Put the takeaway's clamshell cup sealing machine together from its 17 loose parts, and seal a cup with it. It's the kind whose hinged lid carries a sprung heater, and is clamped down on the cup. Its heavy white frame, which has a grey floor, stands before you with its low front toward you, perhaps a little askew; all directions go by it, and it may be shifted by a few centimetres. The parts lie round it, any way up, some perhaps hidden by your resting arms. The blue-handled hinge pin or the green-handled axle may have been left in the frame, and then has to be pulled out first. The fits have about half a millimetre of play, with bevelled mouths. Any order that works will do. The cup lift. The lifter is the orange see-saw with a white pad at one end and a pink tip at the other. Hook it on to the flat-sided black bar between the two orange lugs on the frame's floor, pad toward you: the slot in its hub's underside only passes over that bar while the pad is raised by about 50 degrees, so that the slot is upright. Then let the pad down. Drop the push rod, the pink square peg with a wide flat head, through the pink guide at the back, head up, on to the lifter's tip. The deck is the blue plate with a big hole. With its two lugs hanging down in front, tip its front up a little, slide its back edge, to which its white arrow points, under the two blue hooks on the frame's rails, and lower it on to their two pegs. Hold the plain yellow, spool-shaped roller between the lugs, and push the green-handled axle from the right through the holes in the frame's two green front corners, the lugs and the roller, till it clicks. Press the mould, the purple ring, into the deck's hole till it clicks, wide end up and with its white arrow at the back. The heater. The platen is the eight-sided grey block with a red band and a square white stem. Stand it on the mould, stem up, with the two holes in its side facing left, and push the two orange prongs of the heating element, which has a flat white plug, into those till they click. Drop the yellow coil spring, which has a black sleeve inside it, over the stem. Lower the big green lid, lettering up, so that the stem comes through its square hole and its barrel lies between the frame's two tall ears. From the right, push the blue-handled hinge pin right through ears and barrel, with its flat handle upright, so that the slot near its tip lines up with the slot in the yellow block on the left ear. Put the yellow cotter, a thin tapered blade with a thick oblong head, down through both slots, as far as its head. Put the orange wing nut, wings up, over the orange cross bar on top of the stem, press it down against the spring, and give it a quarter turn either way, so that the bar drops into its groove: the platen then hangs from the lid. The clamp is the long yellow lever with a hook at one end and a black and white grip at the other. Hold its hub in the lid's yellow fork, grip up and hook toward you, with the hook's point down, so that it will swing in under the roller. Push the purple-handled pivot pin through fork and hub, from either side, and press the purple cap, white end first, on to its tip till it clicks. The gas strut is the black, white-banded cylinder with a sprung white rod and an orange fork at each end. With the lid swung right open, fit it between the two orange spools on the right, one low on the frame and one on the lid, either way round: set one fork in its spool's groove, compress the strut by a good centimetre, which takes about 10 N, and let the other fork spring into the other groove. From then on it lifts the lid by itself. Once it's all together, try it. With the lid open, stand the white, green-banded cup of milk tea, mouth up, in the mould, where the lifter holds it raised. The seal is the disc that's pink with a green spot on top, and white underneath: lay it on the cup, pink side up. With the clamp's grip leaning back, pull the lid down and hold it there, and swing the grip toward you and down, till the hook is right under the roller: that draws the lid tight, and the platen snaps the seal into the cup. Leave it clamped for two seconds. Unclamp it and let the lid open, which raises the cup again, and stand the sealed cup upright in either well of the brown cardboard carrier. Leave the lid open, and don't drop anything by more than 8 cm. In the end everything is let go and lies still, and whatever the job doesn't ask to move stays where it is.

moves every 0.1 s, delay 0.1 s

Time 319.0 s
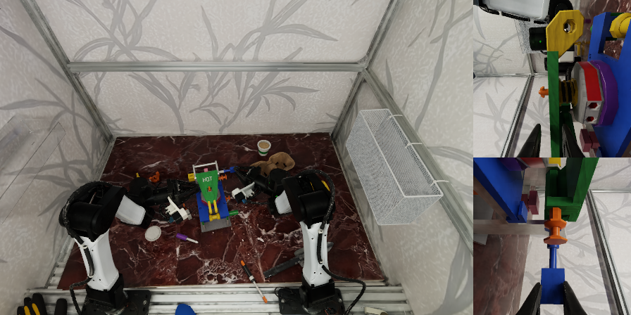C551 R496693392415500553500400500023 L464686367597498526501600502022

R469500481501491500490
R471500480501490500490
R471499478501488500490
R470500477501488500490
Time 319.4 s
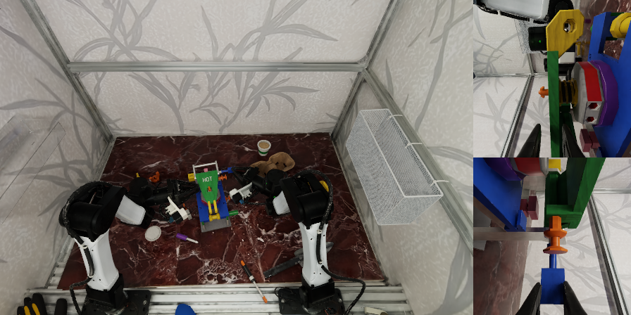C551 R494693392415500553500400500024 L464686367597498526501600502023

R471499477501488500490
R471499478501488500490
R471499478501488500490
R471499478501488500490
R471499478501488500490
R472499478501488500490
R472500478501488500490
R472500478501488500490
R475500480501489500490
R478500482501490500490
R481500484501491500490
R484500486501492500490
R487500489501494500490
R490500491501495500490
R492500492501495500490
R495500494501496500490
R496500495501497500490
R498500496
R499500497501498500490
R499500497
R499500497
R499500497
R499500497
R498500497
R498500497
R498500497
R498500497
R498500497
R495500495
R492500493501496500490
R492500492501496500490
R490500491501495500490
R489500490501494500490
R489500490501494500490
R486500488501493500490
R484500486501492500490
R483500485501492500490
R481500484501492500490
R478500483501491500490
R477500483501491500490
R475500481501490500490
R473500479501489500490
R472500479501489500490
R470500477501488500490
R468500475501487500490
R467500474501487500490
R468500474501487500490
R469500475501487500490
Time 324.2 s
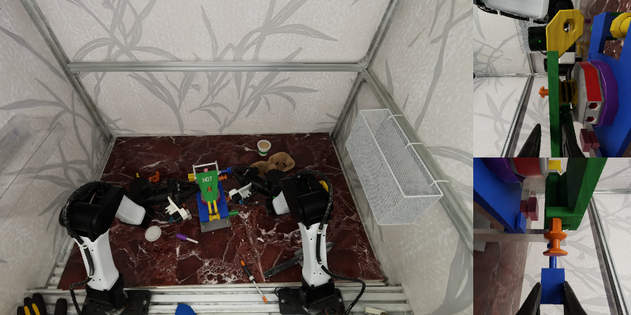C551 R494693392415500553500400500023 L464686367597498526501600502023

R471500475501487500490
R472500475501487500490
R472500475501487500490
R472500475501487500490
R472500475501487500490
R472500475501487500490
R475500478501488500490
R478500480501489500490
R481500483501490500490
R484500485501492500490
R487500487501493500490
R490500489501494500490
R490500489501494500490
R492500491501495500490
R494500493501496500490
R496500494500496500490
R498501496500497500490
R499500497500498500490
R499501497
R499501497
R499500497
R498500497
R498501497
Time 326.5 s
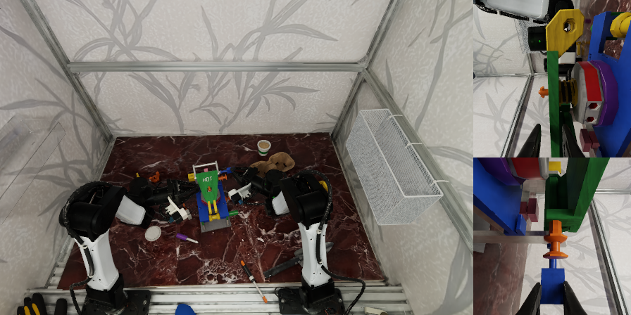C551 R493693392415500553500400500023 L464686367597498526501600502023

R497501497
R497500496
R497500497
R497501497
R494500495
R492500493500496500490
R491500492500496500490
R491500491500495500490
R488500489501494500490
R487500488501494500490
R485500487500493500490
R482500485500492500490
R481500483500491500490
R479500482500491500490
R476500480500490500490
R475500480501490500490
R473500478501489500490
R471500476500488500490
R470500474501487500490
R470500474501487500490
R470500475500487500490
R471500475501487500490
R471500475501487500490
R471500475501487500490
R471500475500487500490
R472500475501487500490
R472500475501487500490
R475500477500488500490
R478500480501489500490
R481500482500491500490
R484500485500492500490
R487500487500493500490
R490500489500494500490
R492500491500495500490
R494500493500496500490
R496500494500497500490
R498500496
R500500497500498500490
R501500498500499500490
R499500497
R499500497
R499500497
R499500497
R499500497
R499500497
R499500497
R499500497
R496500495500497500490
R494500493500496500490
R492500492501496500490
R490500491500495500490
R489500490500494500490
R489500489500494500490
R486500487500493500490
R484500486501492500490
R483500485500492500490
R481500483500491500490
R478500481500490500490
R477500480501489500490
R475500478501488500490
R473500476501487500490
R471500475501487500490
R472500475500487500490
R472500475500487500490
R472500475500487500490
R472500475501487500490
R472500475501487500490
R472500475501487500490
R472500475500487500490
R472500475501487500490
R472500478501487500490
R473500481501487500490
R474500483500487500490
R473500483501487500490
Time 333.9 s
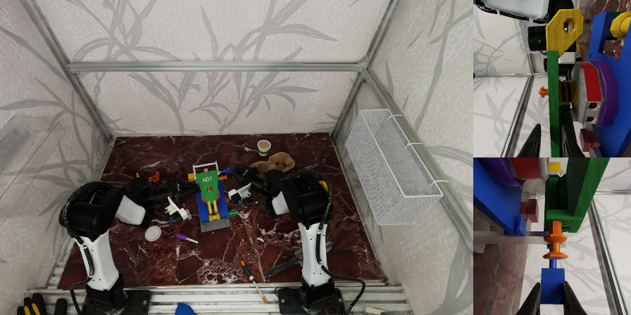C551 R493693391415500553500400500023 L464686367597498526501600502023

R500500500500500500490
R500500500
hold
R497500498
R497498500
R496495502501501501490
R496492503502502502490
R495490505502503502490
R495490505502503502490
R495490505502503502490
R495490505502503502490
R495490505502503502490
